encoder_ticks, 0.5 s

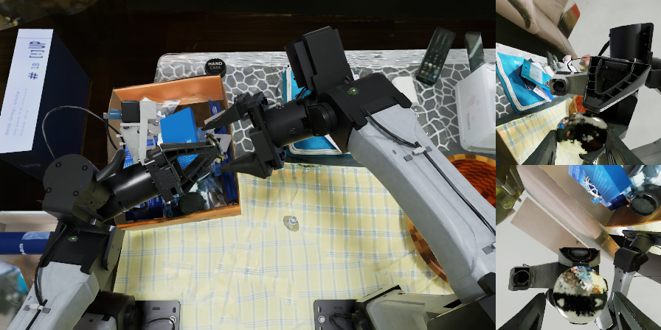R joints 23 89 76 -48 -63 80, 255 41 253, -15 91 -40, -69 -38 -61, 67. L joints -8 53 22 28 54 -53, 253 59 245, 47 -88 -3, -49 -29 82, 47. Camera 52 -2 719, 35 0 -94, -1 -100 0
2312,3060,2910,1502,1334,2956,67,1961,2648,2296,2364,2665,1448,47

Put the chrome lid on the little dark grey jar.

2212,2956,2854,1426,1417,2765,68,1980,2583,2419,1961,2630,1608,40
